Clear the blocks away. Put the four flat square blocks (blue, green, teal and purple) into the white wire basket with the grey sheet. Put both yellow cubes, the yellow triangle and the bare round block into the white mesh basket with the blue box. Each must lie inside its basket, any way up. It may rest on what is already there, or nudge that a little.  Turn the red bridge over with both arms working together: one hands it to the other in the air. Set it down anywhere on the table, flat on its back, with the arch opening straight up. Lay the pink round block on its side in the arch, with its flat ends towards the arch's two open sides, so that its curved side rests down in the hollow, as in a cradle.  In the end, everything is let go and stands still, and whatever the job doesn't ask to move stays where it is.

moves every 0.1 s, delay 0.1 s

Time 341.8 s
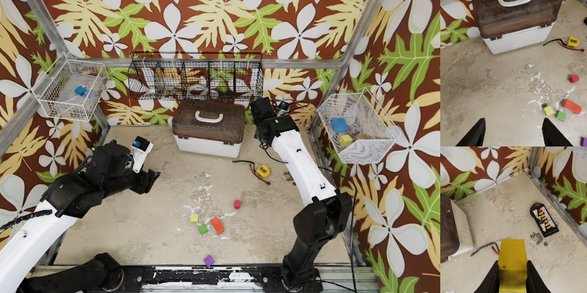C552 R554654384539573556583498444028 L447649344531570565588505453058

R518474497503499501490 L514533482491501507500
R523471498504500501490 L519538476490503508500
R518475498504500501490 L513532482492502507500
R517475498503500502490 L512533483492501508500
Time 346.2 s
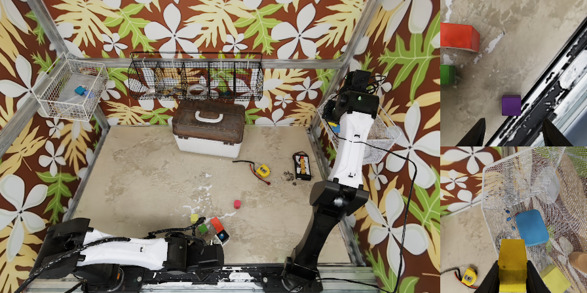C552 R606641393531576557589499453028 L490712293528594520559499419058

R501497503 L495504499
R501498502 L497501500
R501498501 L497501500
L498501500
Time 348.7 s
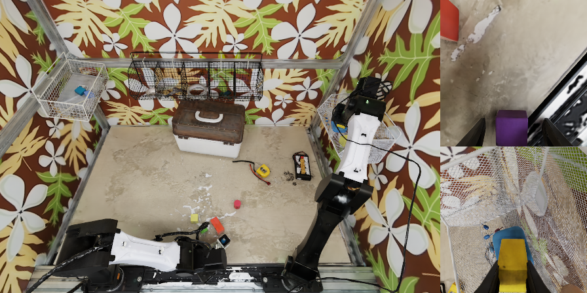C552 R619648397531576558588500453028 L490724293524595519560501420058

R499507501 L504499504
R499507501 L503499504
R499505501 L502499503
R499503501
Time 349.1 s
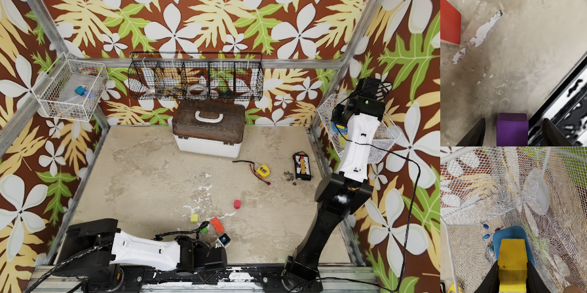C552 R619649397530576557588500453028 L490724294525595519560501420058

hold
hold
hold
hold
R499499500499500500517 L500500500500499500460
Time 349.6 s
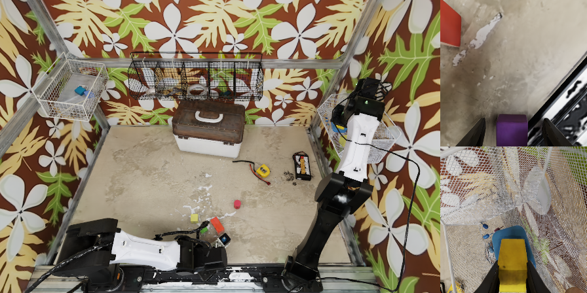C552 R619650398530577557588500453028 L491724294525595519560500420058

R499499500499500500517 L500500500500499500460
R500499499499500500515 L500500500500499500462
R499499497 L500500500500499500472
R499498497 L500500500500499500472
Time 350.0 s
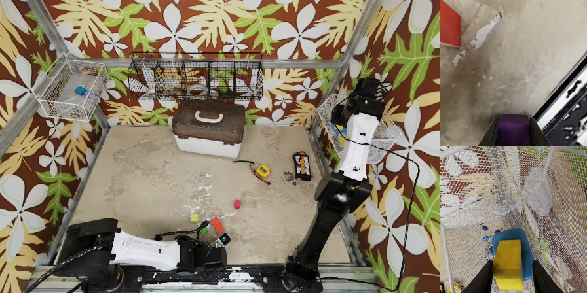C552 R619651398530577557588500453044 L491724294525595519560500420029

R499497498 L500500500500499500472
R493492496 L499487500
R486488494501500500500 L500474500
R482485492 L497460503501499500490
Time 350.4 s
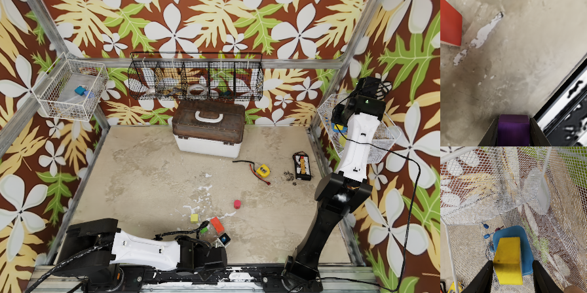C552 R618649397530577556588500453044 L490724294524595520560501420029

R479480490502500499500 L497447506502498498490
R479475488503501499500 L496445507502498497490
R479470485504503498500 L486451513504496497490
R480470484505504498500 L477457517505494498490
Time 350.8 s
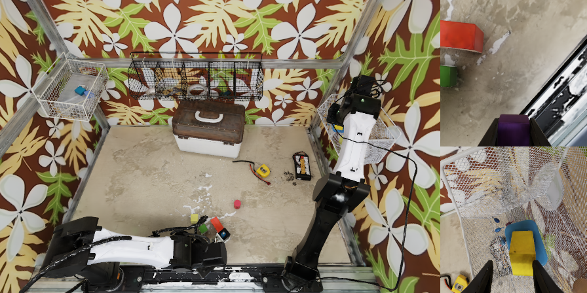C552 R613648397528578556589500455044 L490712295525594521562501421029

R480471484505505498500 L471459520505493499490
R485477487504505498500 L477468516504494499490
R485479488504507498500 L476471517505494499490
R483482487504510498500 L474472519506493498490
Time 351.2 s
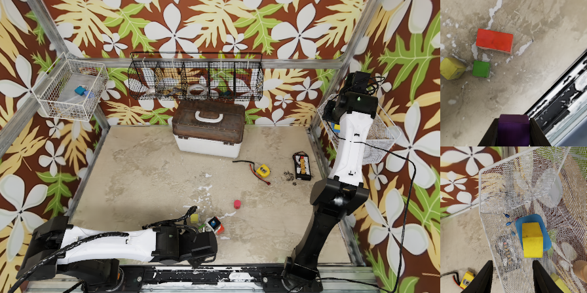C552 R607643395531576558589500453044 L483702301525593527567504426029

R479481485504511497500 L470468524507492496490
R484480486505510497500 L475473519506493497490
R483478485506511497500 L472477518507494498490
R482480483505513497500 L470479519507494500490
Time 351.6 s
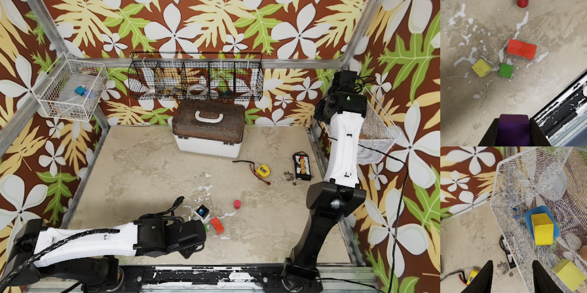C552 R600641394535575556586498449044 L477693308526590534573504432029

R476482482505513497500 L465475523508492499490
R480484484505511497500 L472477518507494499490
R482488480504510498514 L473478517507495499490
R483489479503510498514 L471478519507494499490
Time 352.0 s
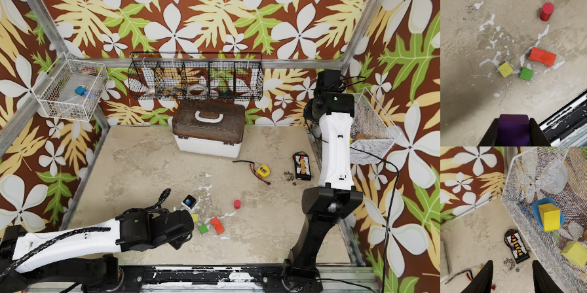C552 R592639392540573555582498443047 L469687314525587542579507439029

R478491478503509498507 L467474523508493498490
R482491481503507498500 L474477518507495498490
R483496479502505499500 L475477517507495499490
R484498478501504499500 L474476518507495499490
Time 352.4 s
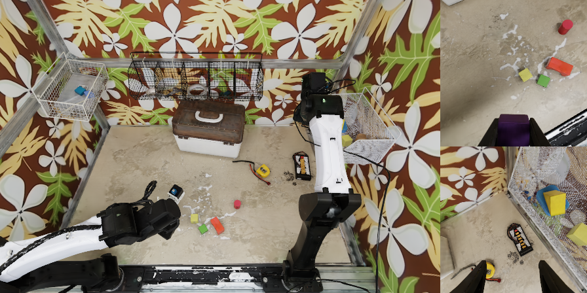C552 R584639388542574553580497440058 L460681321523584549584508447029

R480500477501503499500 L470470522509493498490
R484497482502502499500 L477471517508495497490
R484498482501501499500 L479468518509496496490
R484500481501501499500 L478467520509495496490
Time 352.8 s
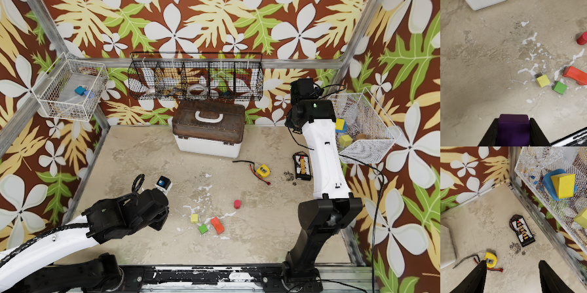C552 R576642384541575551581496442058 L452677327519581555589510455029

R479504479500500500500 L473463524510493495490
R484501482 L481467517509496495490
R485500483501500500500 L482466517509497495490
R484502482501500500500 L482466518510497495490
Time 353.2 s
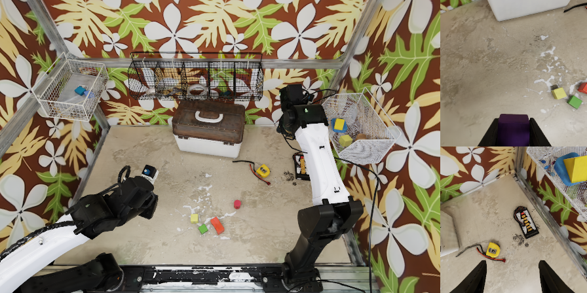C552 R569646380538577550583495445058 L443671335513577562593512466029

R480506479500499500500 L478462522511496494490
R485502483 L486465517510498494490
R485501484501500499500 L488463518511499493490
R484503483501500499500 L487461521512499493490
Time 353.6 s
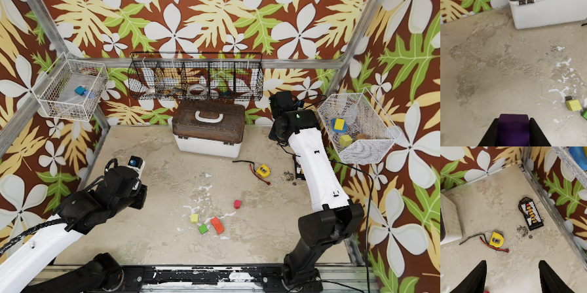C552 R561649376535580550586494449058 L434666341507574567596513475029

R480507480499499500500 L481457525514497492490
R486504482 L489461520513499493490
R487503483500500500500 L491459521514500493490
R485505481500500500500 L488458523514499493490
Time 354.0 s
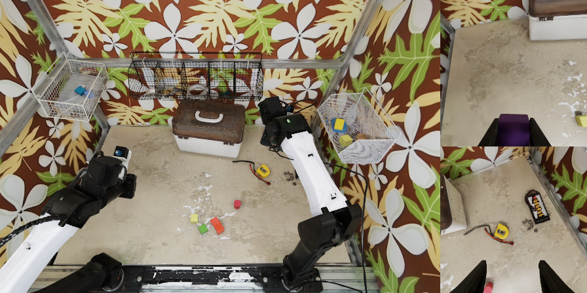C552 R554652373532581549588494453058 L426660347503570572598511485029

R481508478499498500500 L481454527515497493490
R486505481 L488459523514499494490
R487505482499500500500 L491459523514500495490
R485506482499500500500 L489457524515499495490
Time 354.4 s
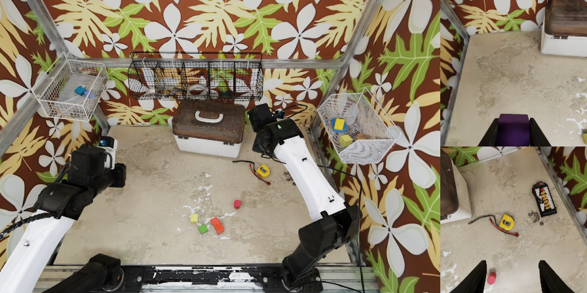C552 R546656370529583548590494457058 L417654353499565576600508495029

R481509479498499500500 L482452528516497495490
R487507481 L487456523516499496490
R488507481498500500500 L488455524516499496490
R487508480498499500500 L487454525516499496490
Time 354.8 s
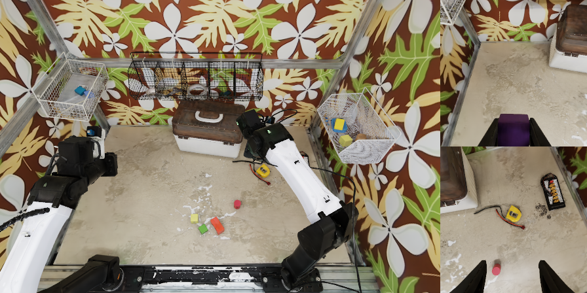C552 R539659366526585547592494461058 L410648360494561579600505504029

R482510478498498500500 L480450529517497496490
R486508481 L486454523516499497490
R487507482498499500500 L487454522517499497490
R486508481498499501500 L485451523517498497490
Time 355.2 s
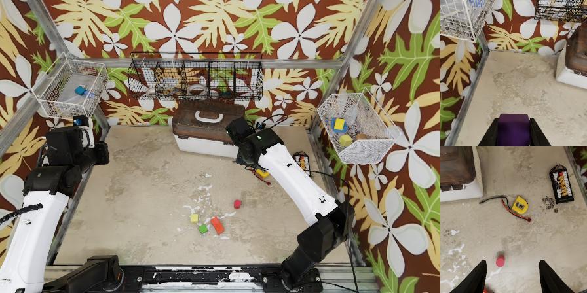C552 R532663362523586546593493465058 L402642367489557582599502512029

R481512479497498501500 L479447528518496497490
R486511481497498500500 L486452523517498498490
R485511482497499501500 L486452523517498498490
R484512482496499501500 L484451523517497498490
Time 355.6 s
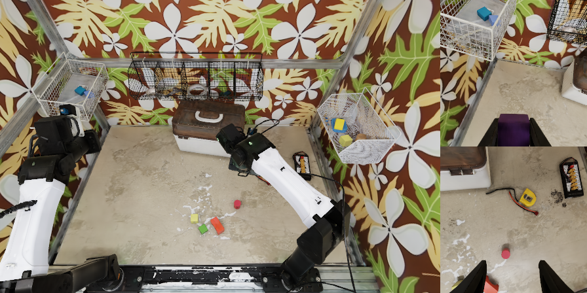C552 R525666358520587545595494469058 L395636373484552584598499520029

R479516480495498501500 L478445527518496497490
R484515483495498500500 L484451522517497498490
R484518483495498499500 L485453522517497498490
R483520483494498499500 L484453524518497498490
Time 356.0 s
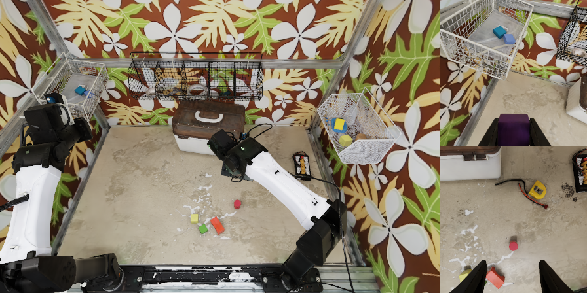C552 R518668355516588544596496473058 L387630381478547585596495527029

R478522481494497499500 L478449529519495498490
R483519485495498499500 L484453524517497499490
R483519485495498499500 L485454525518497499490
R482518484495498500500 L483453527519496498490
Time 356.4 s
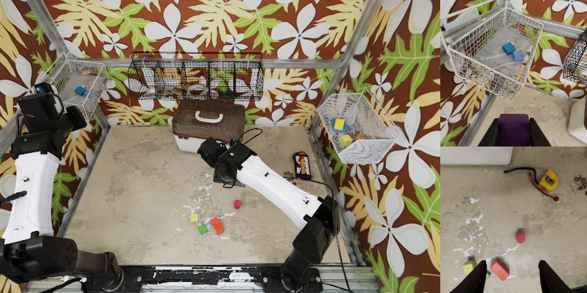C552 R511672351513590541598495478058 L380626389473542587594490534029

R478520482495497500500 L478450532521494498490
R483518484495498499500 L483455526519495499490
R484519485495499499500 L484457526519495499490
R483519484495499499500 L483455528520494499490
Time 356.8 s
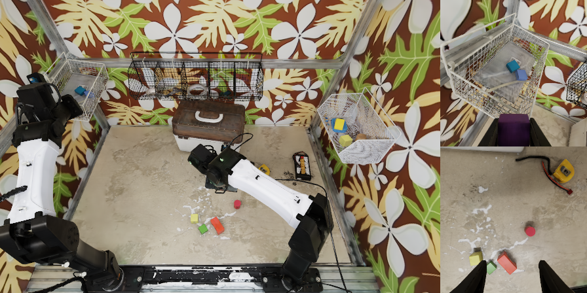C552 R504676347510592538598496483058 L374622399469537588591484539029

R478520482495497500500 L479451534522492498490
R483517485496498499500 L484456527520494499490
R483516485496498500500 L485460527519494498490
R482517485496498500500 L484460528520493498490
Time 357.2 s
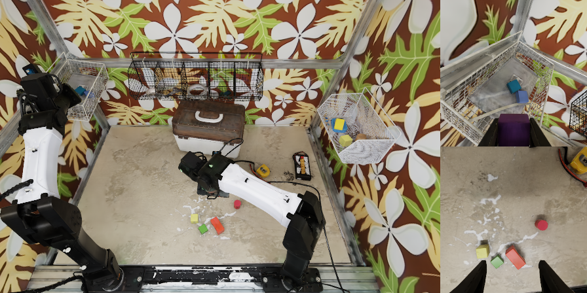C552 R496680343507593536599497487058 L369619409464530588587476544029

R477518482495497500500 L482456535523492498490
R482515485496498499500 L487462526520494499490
R479516484496497500500 L489465524519495499490
R475516483496497501500 L491463524519495499490
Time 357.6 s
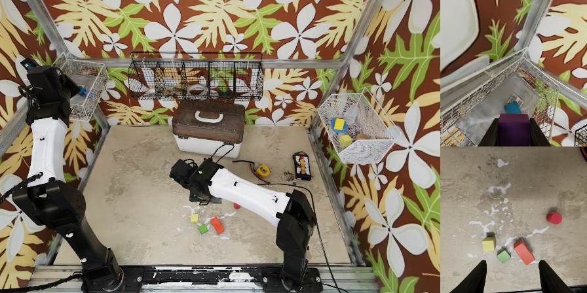C552 R489685339506595532600497492058 L363618420457524587582469549029

R476515484496497501500 L493458521519496500490
R475522483496497501500 L495462518518497500490
R476527484496497501500 L496467514515497500490
R480524486496498500500 L498467510514498500490
